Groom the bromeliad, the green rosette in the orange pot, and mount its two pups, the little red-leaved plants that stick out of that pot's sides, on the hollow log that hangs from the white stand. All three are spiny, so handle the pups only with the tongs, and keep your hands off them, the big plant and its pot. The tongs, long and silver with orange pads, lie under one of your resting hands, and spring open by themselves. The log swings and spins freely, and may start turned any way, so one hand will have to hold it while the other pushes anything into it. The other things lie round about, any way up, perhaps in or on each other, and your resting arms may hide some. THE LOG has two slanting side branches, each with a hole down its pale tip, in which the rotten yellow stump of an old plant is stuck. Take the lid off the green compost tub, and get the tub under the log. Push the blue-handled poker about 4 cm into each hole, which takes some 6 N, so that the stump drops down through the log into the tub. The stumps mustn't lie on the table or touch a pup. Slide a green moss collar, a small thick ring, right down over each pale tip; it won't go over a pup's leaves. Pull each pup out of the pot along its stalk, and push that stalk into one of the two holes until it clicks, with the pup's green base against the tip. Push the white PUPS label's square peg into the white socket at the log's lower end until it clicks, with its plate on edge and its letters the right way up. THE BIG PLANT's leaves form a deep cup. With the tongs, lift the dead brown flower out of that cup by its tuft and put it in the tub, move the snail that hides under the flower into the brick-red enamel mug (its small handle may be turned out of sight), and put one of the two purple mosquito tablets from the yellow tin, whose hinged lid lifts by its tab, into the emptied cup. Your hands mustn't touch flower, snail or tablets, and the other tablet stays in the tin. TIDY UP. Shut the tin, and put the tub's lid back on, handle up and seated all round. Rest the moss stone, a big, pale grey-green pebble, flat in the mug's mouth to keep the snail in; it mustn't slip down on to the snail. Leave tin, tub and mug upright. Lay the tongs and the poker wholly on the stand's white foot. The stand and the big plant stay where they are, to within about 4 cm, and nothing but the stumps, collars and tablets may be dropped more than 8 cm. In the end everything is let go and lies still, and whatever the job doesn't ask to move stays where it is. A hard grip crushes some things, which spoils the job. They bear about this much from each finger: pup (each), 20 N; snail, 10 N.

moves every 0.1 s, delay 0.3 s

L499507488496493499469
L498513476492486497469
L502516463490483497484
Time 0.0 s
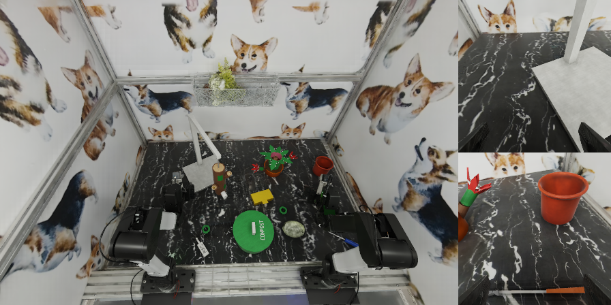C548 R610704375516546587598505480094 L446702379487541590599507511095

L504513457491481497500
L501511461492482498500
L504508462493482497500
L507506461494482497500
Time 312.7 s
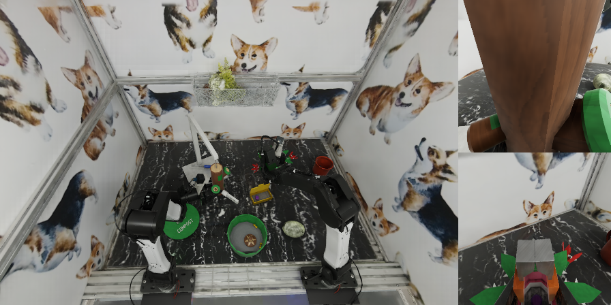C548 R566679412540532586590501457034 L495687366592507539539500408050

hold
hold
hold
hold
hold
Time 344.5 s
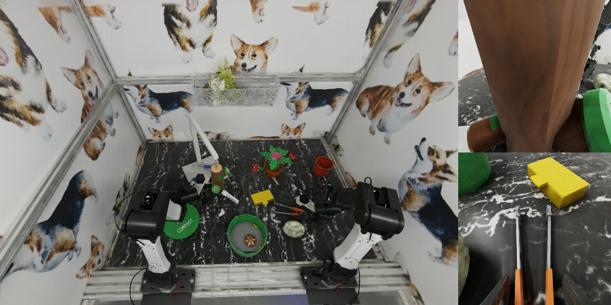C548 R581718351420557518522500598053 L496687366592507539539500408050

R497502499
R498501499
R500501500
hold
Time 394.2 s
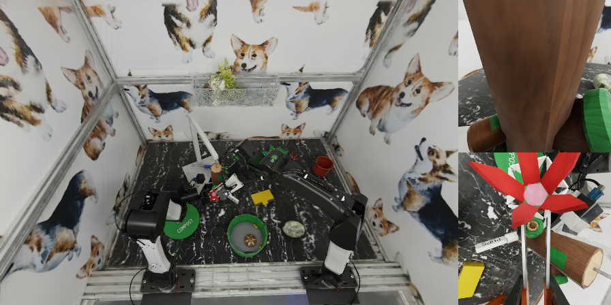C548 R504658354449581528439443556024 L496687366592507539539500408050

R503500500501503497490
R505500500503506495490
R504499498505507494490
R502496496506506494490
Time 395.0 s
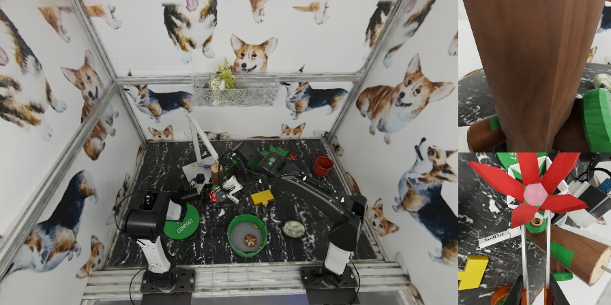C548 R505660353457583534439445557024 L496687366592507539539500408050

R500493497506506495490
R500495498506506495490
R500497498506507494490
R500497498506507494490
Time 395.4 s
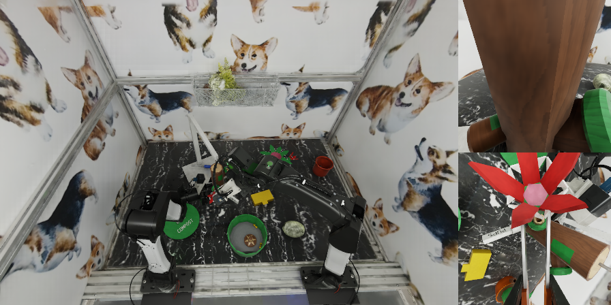C548 R506658351462583541440444557024 L496687366592507539539500408050

R499497498506507494490
R498501498506506493490
R497504499505506493490
R496506498504505493490
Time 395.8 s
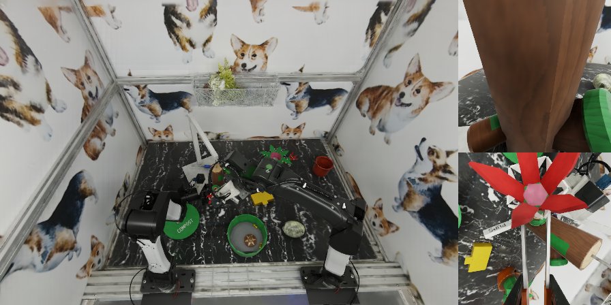C548 R506655350468582548441443557024 L496687366592507539539500408050

R493505500504503495490
R491505502504502496490
R491504503503501497490
R493507505501501497490
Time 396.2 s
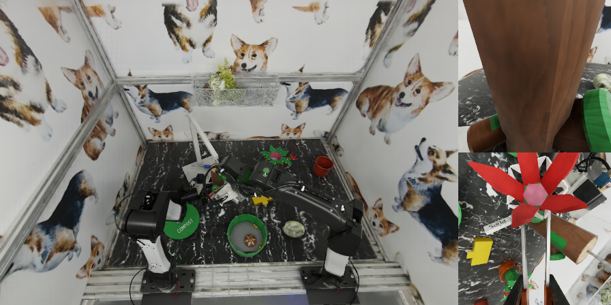C548 R506654348473580553441442557024 L496687366592507539539500408050

R496510506500501497490
R498512507500501496490
R498513507500500496490
R497512506500500496490
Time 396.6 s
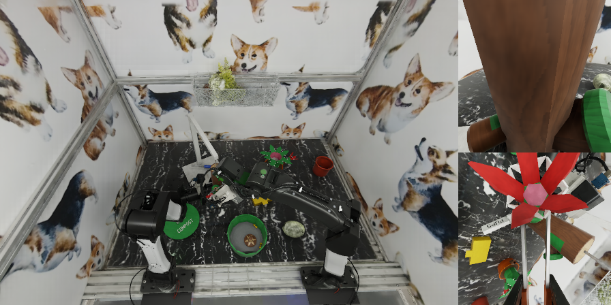C548 R505654348474579555441442556024 L496687366592507539539500408050

R497512505500500497490
R497512505500500497490
R496512505500500497490
R496510506
R496509506
R497507505
R499504503
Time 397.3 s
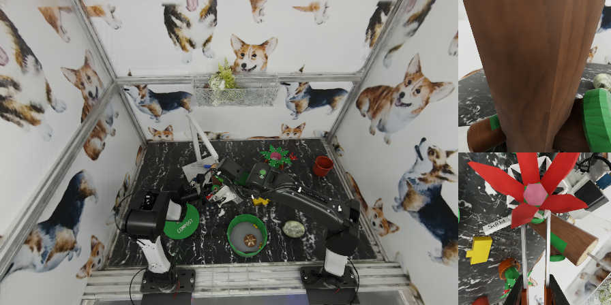C548 R505655348475580555441442556024 L496687366592507539539500408050

R500500501
hold
hold
hold
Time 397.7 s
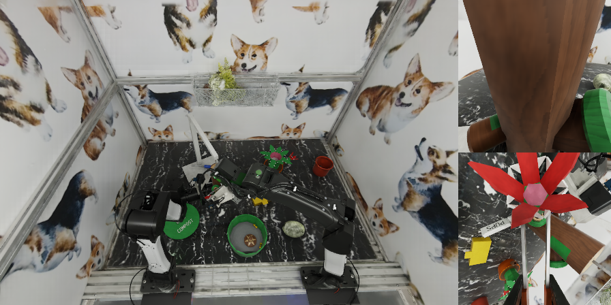C548 R504657349476580555440443556024 L496687366592507539539500408050

R501499501
R502498503
R503500504
R503501504
R501501502
hold
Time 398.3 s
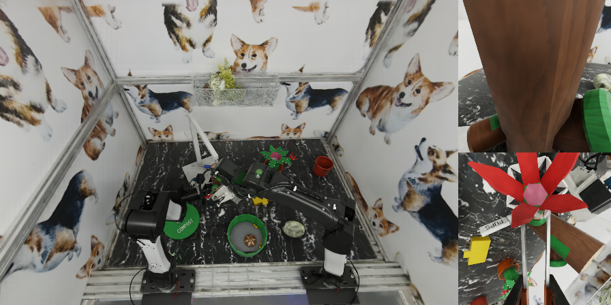C548 R505657350477580556439443556024 L496687366592507539539500408050

R499498499
R499498498
R499498498
R499498498
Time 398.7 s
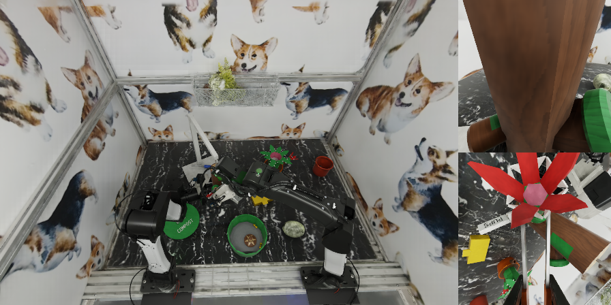C548 R505658352477580556439444556024 L496687366592507539539500408050

R500498498
R500498498
R500498498
R500498499
R500498499
R500498499
R501498499
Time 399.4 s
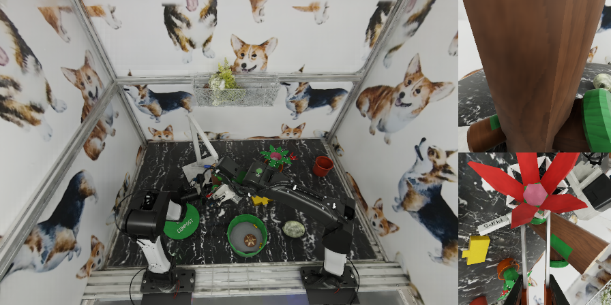C548 R505658351477580555439444556024 L496687366592507539539500408050

R499499502
R498499504
R499500505
R499502507
R498504509
R498506510
R498509510
R499511512
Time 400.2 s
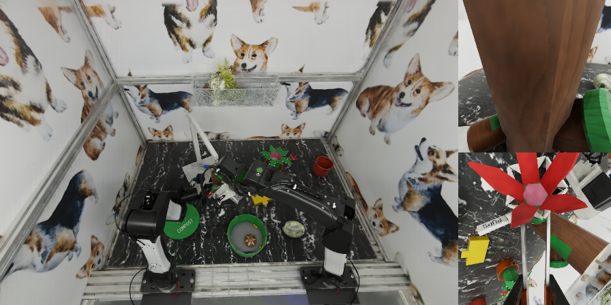C548 R505658352476580555439443556024 L496687366592507539539500408050

R500512513
R501512514
R500509511
R500508510
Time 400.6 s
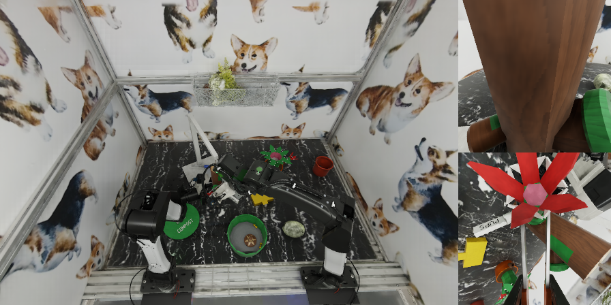C548 R505659354475580555439443556024 L496687366592507539539500408050

R501508510
R501510510
R501508508
R502507507
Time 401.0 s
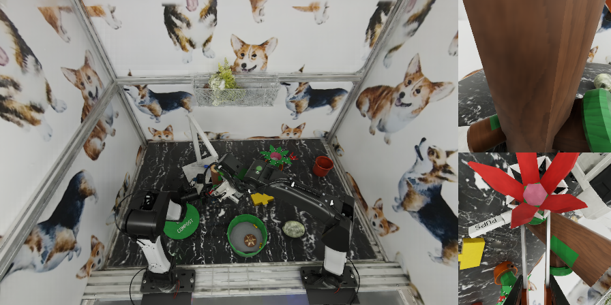C548 R505661356475580555440443556024 L496687366592507539539500408050

R502506506
R502506506
R502503504
R502501502
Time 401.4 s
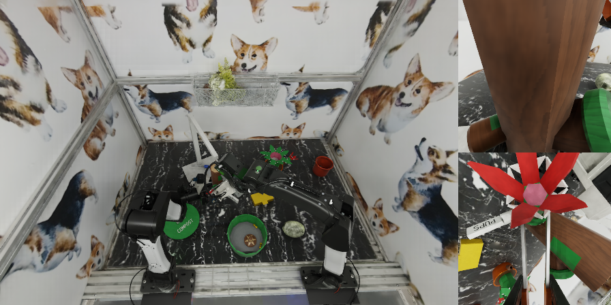C548 R505662357475580555439443555024 L495687366591507540540501408050

R502501501
R502501502
R502501502
R502501502
R502501502
R502501502
R502501502
R502501502
R502501502
R501501502
R501501502
R500501502
R500501502
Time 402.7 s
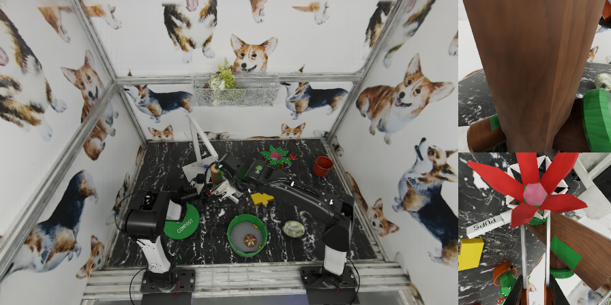C548 R505662357475580554439443556024 L496687366592507539539500408050

R500504506
R500506508
R500506508
R501508510
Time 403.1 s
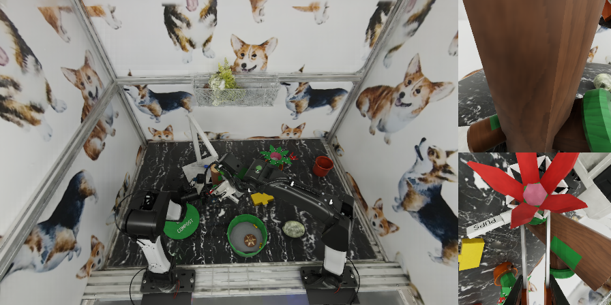C548 R505662357475580554439443556024 L496687366592507539539500408050

R501508509
R501508509
R501508508
R501508508
R501508508
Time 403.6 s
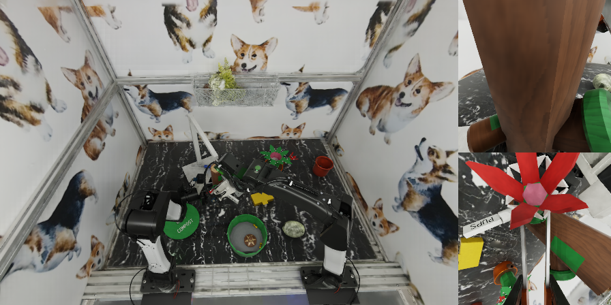C548 R505663358476580555439444556024 L496687366592507539539500408050

R501508508
R501505506
R501502502
R501502502
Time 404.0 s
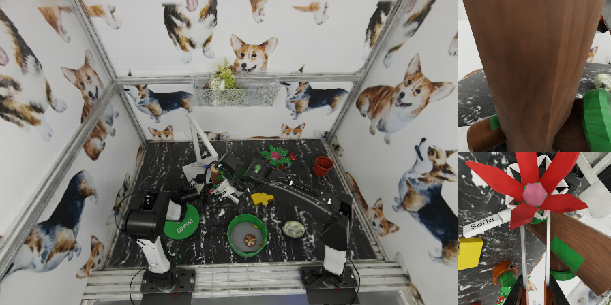C548 R505663358476580555439443556024 L496687366592507539539500408050

R501502502
R501502502
R501502502
R501502502
R501502502
R501502502
R501502501
R501502501
R500502501
R501502501
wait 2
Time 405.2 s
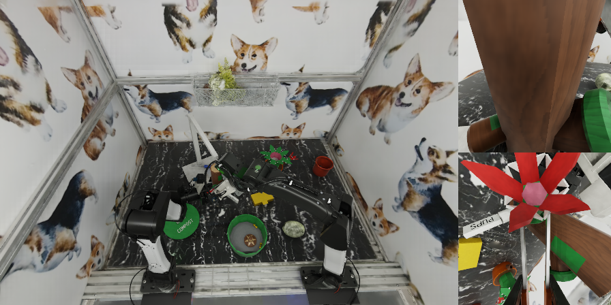C548 R505663359476580555439443556024 L495687366591507540540501408050

hold
hold
R500501500500500499514
R500501500500500499506
hold
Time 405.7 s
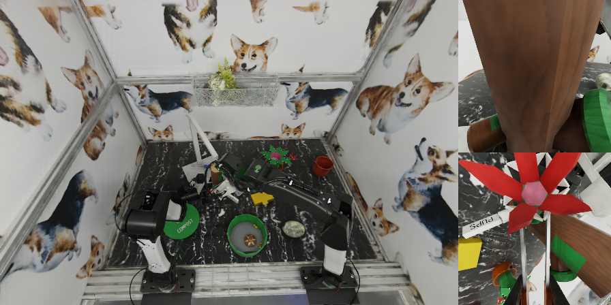C548 R505663359476580555440443556024 L495687366592507540540501408050

R495498494 L498500504502497501490
R494498493499497501500 L498500504502496501490
R494498493499498501500 L498500504502497501490
R495499494 L498500504502497501490
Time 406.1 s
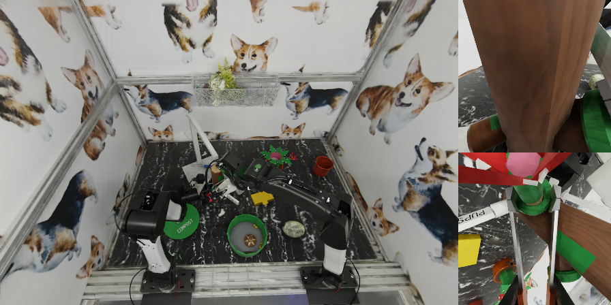C548 R507664361479579557440443557030 L496687365593507536537498407050

R496498495 L498500504502497501490
R496498495 L498500503502498501490
R497498495 L498500503
R497498497 L499500502
R501497499499499501500
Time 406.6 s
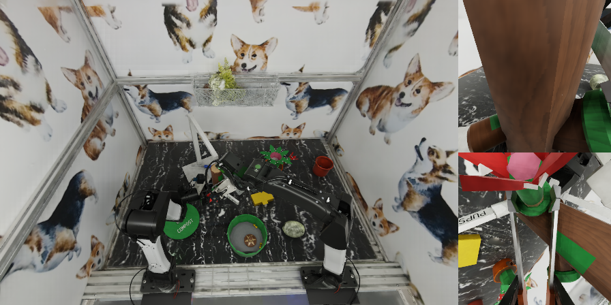C548 R507664361479579557440443556030 L496687365593507537537498407050

R505496500
R508497501
R510496503
R512495503500499499500
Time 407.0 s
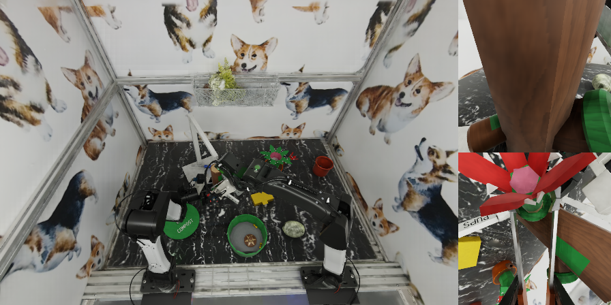C548 R506664360477580556440443556030 L496687366592507538538499408050

R514494503
R517491504
R520489504
R519488502
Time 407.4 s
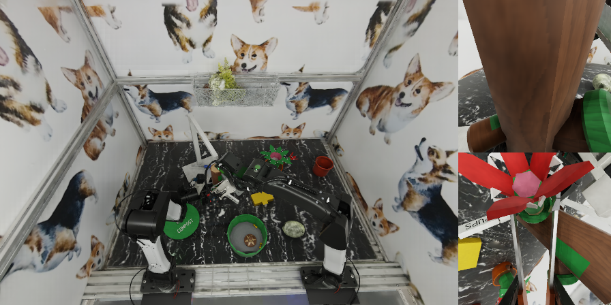C548 R506664360476580555439444556030 L496687366592507538539499408050

R523484504
R527480505
R524483504
R519486502
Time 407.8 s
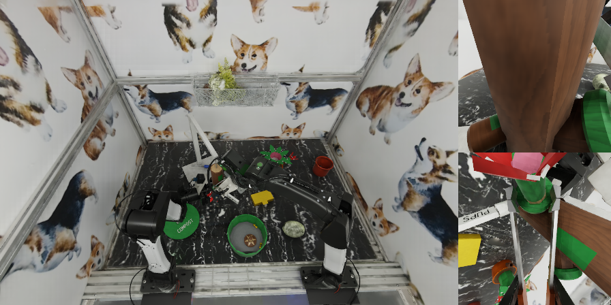C548 R508663362477581555439444556030 L496687366592507539539499408050

R512489498
R510491498
R510490498
R509490498
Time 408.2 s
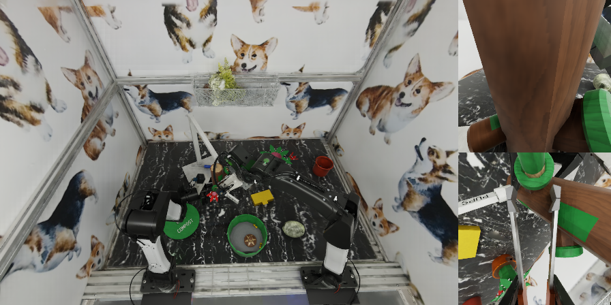C548 R512661364477581555439444557030 L496687366592507539539500408050

R508491498
R507495499
R505501500
R502505500
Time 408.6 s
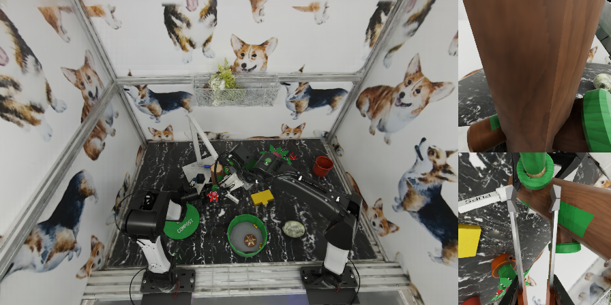C548 R513659363476580555439444555030 L496687366592507539539500408050

R500504500
R499502501
hold
hold
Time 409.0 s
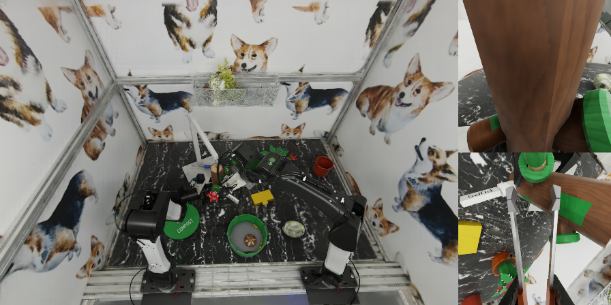C548 R515658363476580555439444555030 L496687366592507539539500408050

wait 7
R499501501500501500485
R499501500500501500485
R499501500500501500492
hold
hold
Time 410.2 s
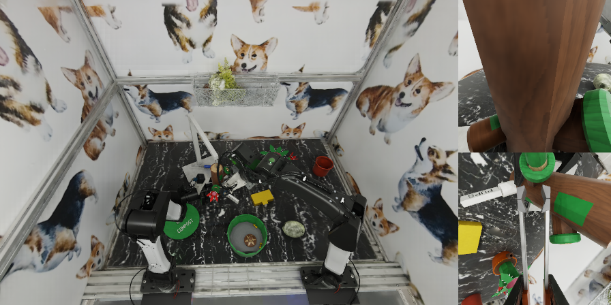C548 R515658363477580555439444555021 L496687366592507539539500408050

hold
R504504499497505504506
R509507498494510508500
R520514495490514510500
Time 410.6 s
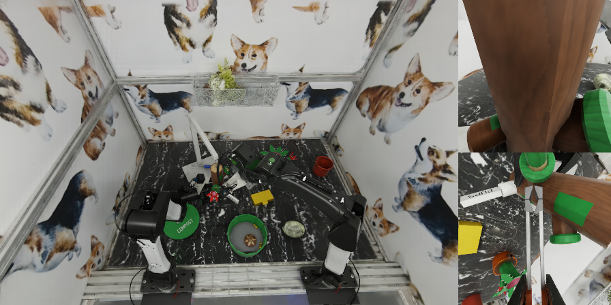C548 R515658363477580555439444556018 L496687366592507539539500408050

R530517492488517512500
R537513490488519514500
R537507489489519516500
R523499491494513514500
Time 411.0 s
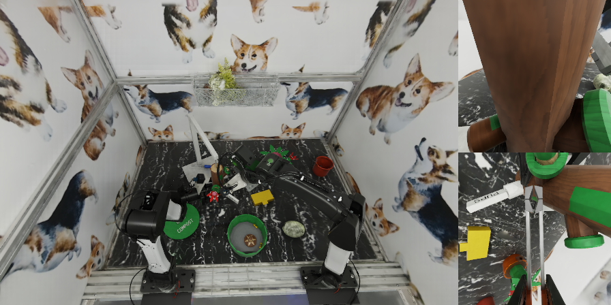C548 R518665363480584551446447566018 L496687366592507539539500408050

R521503491493513513500
R523508491492514513500
R531515489489516514500
R536516490489518514500
